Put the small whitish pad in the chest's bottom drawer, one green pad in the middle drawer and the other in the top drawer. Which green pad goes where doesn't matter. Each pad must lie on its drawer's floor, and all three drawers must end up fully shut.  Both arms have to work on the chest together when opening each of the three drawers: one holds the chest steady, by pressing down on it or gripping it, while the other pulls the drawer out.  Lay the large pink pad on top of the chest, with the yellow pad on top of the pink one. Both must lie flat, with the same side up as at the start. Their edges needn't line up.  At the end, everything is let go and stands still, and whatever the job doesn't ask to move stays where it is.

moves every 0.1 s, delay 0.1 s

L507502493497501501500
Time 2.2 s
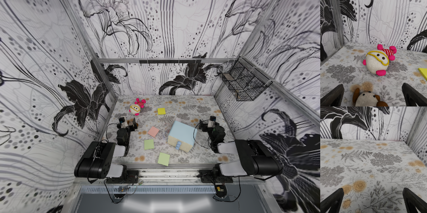C550 R594676357505526596600496496092 L435668355490514599599489511092

L514504487493502501500
L523506477489504502500
L527511470485504503500
L525521467481503503500
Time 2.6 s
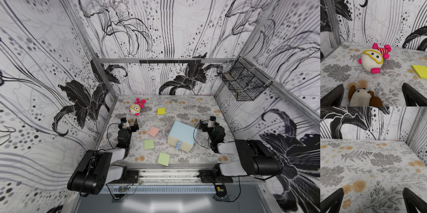C550 R594676357505526596600496496092 L441665352495516599599490507092

L523531466477502504500
L521536464474501505500
L520533465475501506500
L520525466477500506500
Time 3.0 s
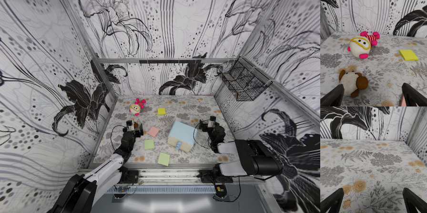C550 R594676357505526596600496496092 L452669342503532595600493499092

L520521466479500506500
L519519466480499506500
L517518466480499506500
L516515466481498505500
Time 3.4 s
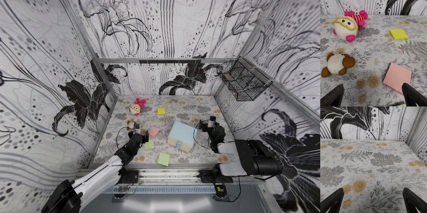C550 R594676357505526596600496496092 L463674332508550586600497493092

L516513467482498505500
L517514466482498505500
L517513466483498506500
L516511468484499505500
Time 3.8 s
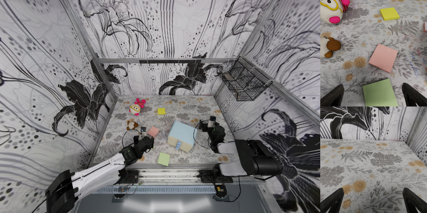C550 R594676357505526596600496496092 L473678321510565575599500487092

L517510468484499505500
L517510468484499505500
L520510467483500505500
L521510466483501504500
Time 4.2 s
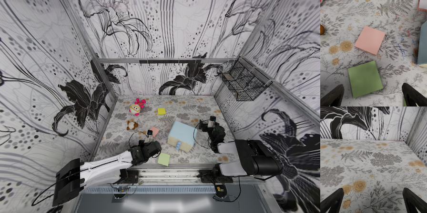C550 R594676357505526596600496496092 L482681312509577563599502483092

L522510465482501504500
L521510465482502504500
L520510467483502504500
L517508470485502504500
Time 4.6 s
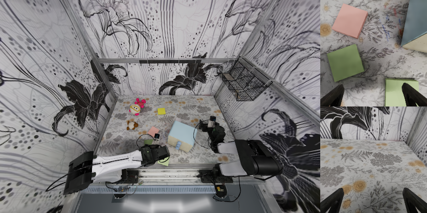C550 R594676357505526596600496496092 L492683302510586549598501478092

L514507473487501505500
L510505477489501504500
L507505481490501504500
L501503486493500504500
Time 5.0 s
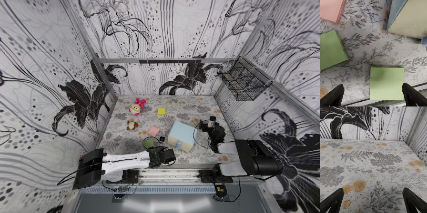C550 R594676357505526596600496496092 L498685295510592538597500475092

L501502488494500504500
L501502489495500504500
L501502490495500504500
L501502490496500504500
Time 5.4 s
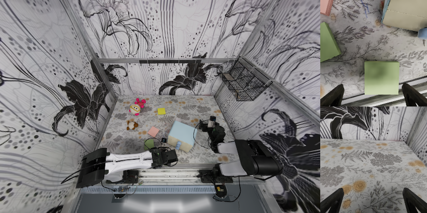C550 R594676357505526596600496496092 L501686292509594533597499474092

L501502490496501504500
L501501490496501504500
L499501493496500504500
L497500495497500503500
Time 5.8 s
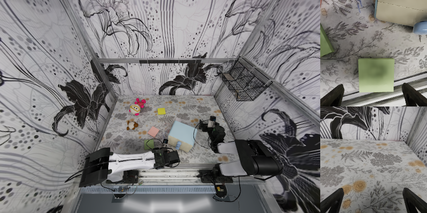C550 R594676357505526596600496496092 L503687290510595530596499473092

L495500496498500503500
L494500497499499503500
L494500498500499504500
L493500498500499504500
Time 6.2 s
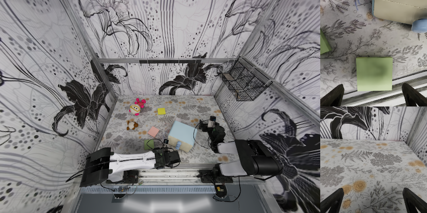C550 R594676357505526596600496496092 L503687289510595529596498473092

L495499498500500503500
L496499499
hold
hold
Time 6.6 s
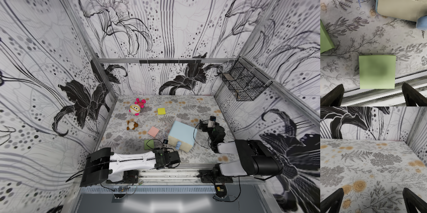C550 R594676357505526596600496496092 L502687289507596528596501473092

hold
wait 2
L503505502
L505510503
L506518504500499500500
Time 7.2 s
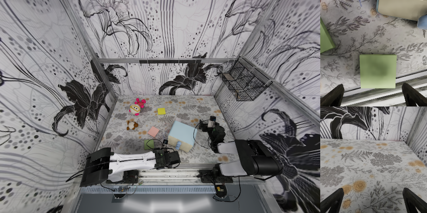C550 R594676357505526596600496496092 L502687289506596528596501473092

L507521505
L506522505
L503518504
L501517503
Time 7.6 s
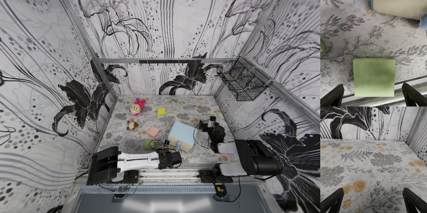C550 R594676357505526596600496496092 L504692289506596528596502473092

L499515502
L498516502
L497516501
L497514501
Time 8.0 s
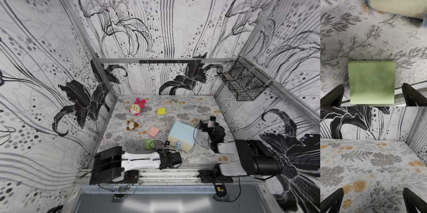C550 R594676357505526596600496496092 L505695290507596528596501473092

L497514501
L497514501
L496512501
L495510500
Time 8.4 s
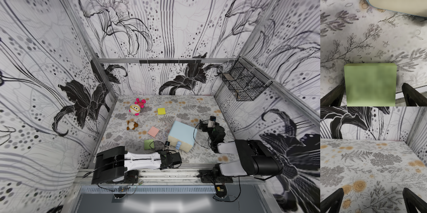C550 R594676357505526596600496496092 L506697290507596528596501473092

L495507500
L495507500
L495507501
L495507501
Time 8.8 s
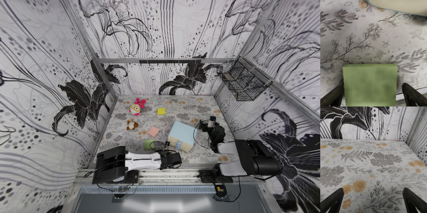C550 R594676357505526596600496496092 L506698290507596528596501473092

L495506500
L497503500
hold
hold
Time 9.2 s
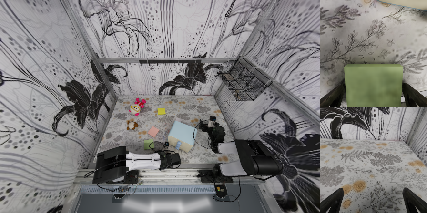C550 R594676357505526596600496496092 L504699290506596528596502473092

hold
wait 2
L500500501500499500471
L500500501500499500471
L500500501500499500484
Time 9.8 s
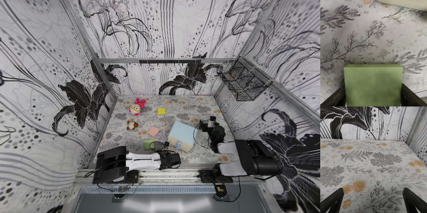C550 R594676357505526596600496496092 L505699290506596528596501473077

L500500500500500500487
L500500500500500500487
L500500500500500500488
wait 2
L498496500
L496491500
L486483500500498500490
L476475501500497500490
L464476500500495499490
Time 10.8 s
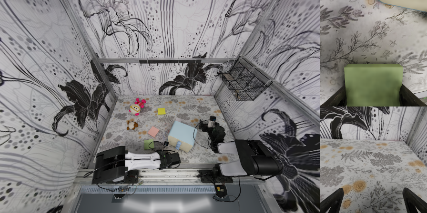C550 R594676357505526596600496496092 L503698290506596528597502475075

L456483500500493500490
L461492498500494501490
L465499498500494502490
L472502499500495501490
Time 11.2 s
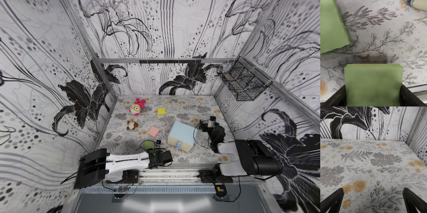C550 R594676357505526596600496496092 L491694290504596528598501481075

L475502501501495500490
L481500501501496499490
L487501501
L490503501
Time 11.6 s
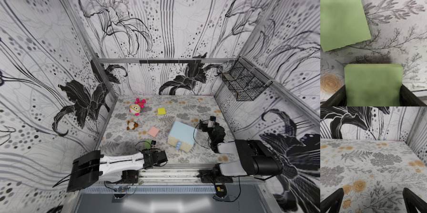C550 R594676357505526596600496496092 L484696290502596528599502486075

L492504501
L495503501
L499501502502500497490
L501499502502500497490
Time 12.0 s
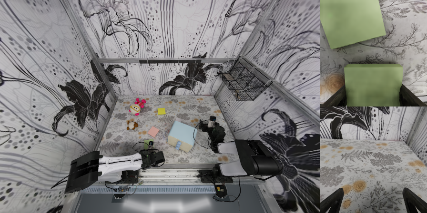C550 R594676357505526596600496496092 L479698290499596527599504488075

L502500502502501497490
L502501502502501497490
L502501502502501497490
L502501502
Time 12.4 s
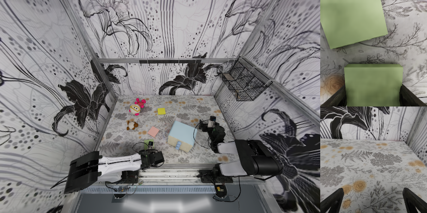C550 R594676357505526596600496496092 L479699290500596527599503488075

L502501502
L502501502
L502501502
L502500502
L502501502
L502500502
R496493497498497500460 L502500502501501498517
R492486493496495499460 L502500502501500498517
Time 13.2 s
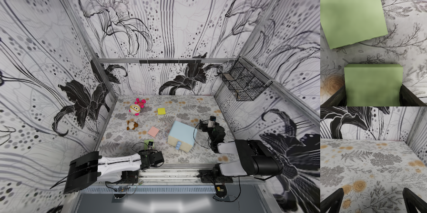C550 R594676357505526596600496496083 L479699290501596528599503488077

R485474488493491499460 L502497502501501499513
R480467486490488498460 L502492501
R479474485486487497460 L501490501
R473480479480484496474 L502477500
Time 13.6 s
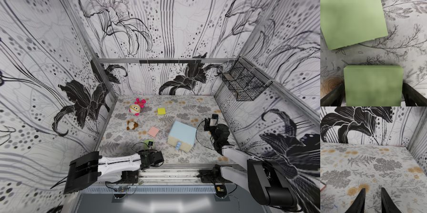C550 R592663354499525597600495502017 L479700290502596528599502488091

R469485473475482496492 L503464499502501499500
R466486469474481496500 L509460499505502498500
R466488466476481496500 L511465499507503498500
R471499468478484496500 L507477497507503501500
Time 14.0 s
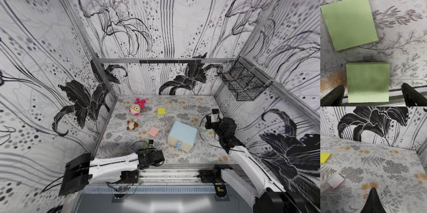C550 R583650350486538592598493518000 L482691290506595531599498487091

R471503465478485496500 L513485500511503500500
R470498464480484496500 L521489502515504497500
R473492468484486497500 L523492503515504496500
R472490467486486497500 L529492506516504494500
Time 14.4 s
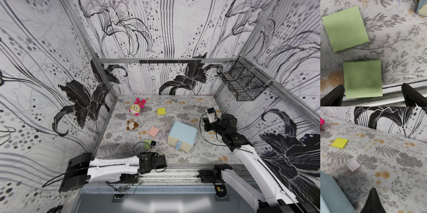C550 R574648342474554580594495534000 L485689289507592539598501481091

R470493465486487497500 L533491507518504492500
R474495468487488497500 L531492506516503493500
R475501468489491497500 L532491506517504492500
R475508468491494498500 L533490507517504491500
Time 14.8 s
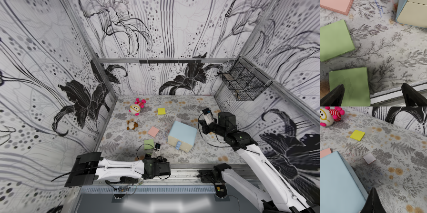C550 R564644334464563569588497548000 L493689290512585552597501476091

R473512468492495498500 L533489506517504491500
R479510472494499499500 L537490505520505491500
R486511477494502499500 L541490505522507491500
R495510486495504499500 L546489505524508490500
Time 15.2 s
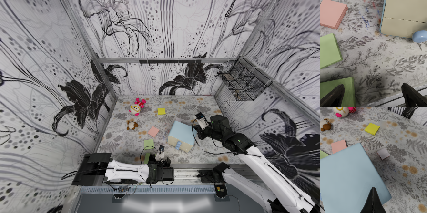C550 R554646325459568561582499557000 L501690291519575564596501471091

R502507493497504499500 L545487506523508489500
R506504497498504499500 L537485504519506490500
R505502497499503499500 L532485503517505491500
R504501497 L528487502515505493500
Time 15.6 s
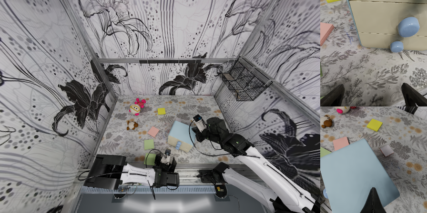C550 R552648323460570560583500556000 L511690292529560575593500464091

R504501497 L525490501514505494500
R503501497 L521491500512504495500
R502501498 L518492499510504496500
L513492499507503497500
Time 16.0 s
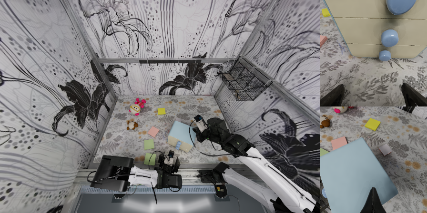C550 R553648323461570560584500554000 L517688293534549580592500460091

L512494499507503498500
L511495498507503498500
L512497498508503498500
L511497498507503499500
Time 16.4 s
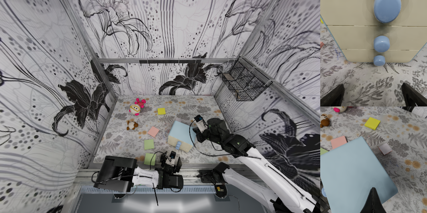C550 R554648322462570560584500554000 L520688294537544582591500458091

L509495498505502499500
L506495497503502499500
L505495497502501499500
L504496497
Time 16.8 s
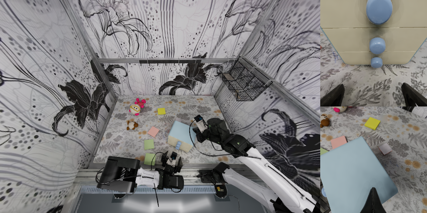C550 R554648322462570560584500554000 L522688294538541583590501457091

L503497497
L503497497
L503498498
L502499499
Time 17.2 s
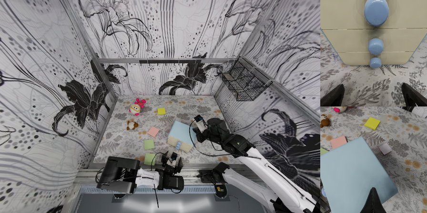C550 R554648322462570560584500554000 L522687293539540583590502457091

L502499500
L502499500
L502499500
L502499500
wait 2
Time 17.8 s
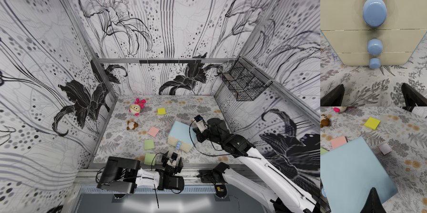C550 R554648322462570560584500554000 L523687293539540583590502457091

hold
hold
R500505500 L504505506502500499461
R500511500 L507509512503500499461
R500518500 L512515522504500498479
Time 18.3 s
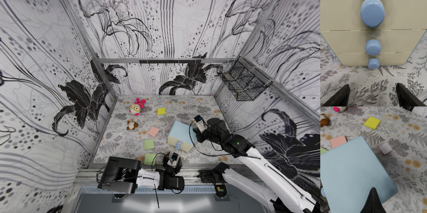C550 R554650322462571559584500554000 L524688293540539583590502456063

R500518501 L514516529505499497500
R499511502503500502500 L512511524504500496500
R498508503503501502500 L513506519502502496500
R498506503502501502500 L515499516501503495500
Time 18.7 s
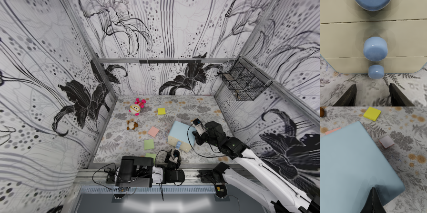C550 R554657321463573558584500554000 L527694301537535586591505459053

R499507502 L512499514500502496500
R502512499498501499500 L510499509499502498500
R503516497495501498500 L508499505499503498500
R504519495494501496500 L507499503499503498500
